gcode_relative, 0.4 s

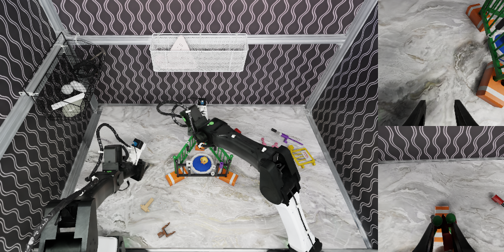R 483 13 158, 77 -4 -64, -6 -100 0, 23. L 337 248 82, 63 -40 -67, -46 -88 9, 38. Camera -125 56 891, 63 1 -78, 0 -100 -1

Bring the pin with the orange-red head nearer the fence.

T1 G91 G1 X-12.3 Y2.1 Z18.0 A1.0 B-1.0 C0.7 S24.0
T2 G91 G1 X-40.4 Y71.2 Z8.7 A3.6 B10.3 C31.2 S37.9
